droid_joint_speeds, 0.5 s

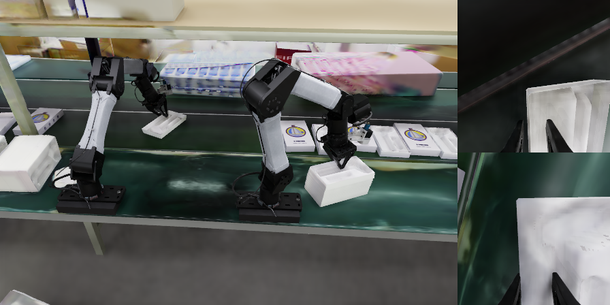R joints -61 75 47 -48 2 7, 121 -506 78, 9 -23 -97, -93 -38 0, 33. L joints -6 143 122 -62 21 17, 501 165 21, 8 -37 -92, -43 -85 30, 26. Camera -703 -198 710, 80 5 -59, 6 -100 0

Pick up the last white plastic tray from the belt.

[0.00, 0.00, 0.00, 0.00, 0.00, 0.00, 0.69, 0.00, -0.02, -0.05, 0.03, 0.00, 0.00, 0.72]
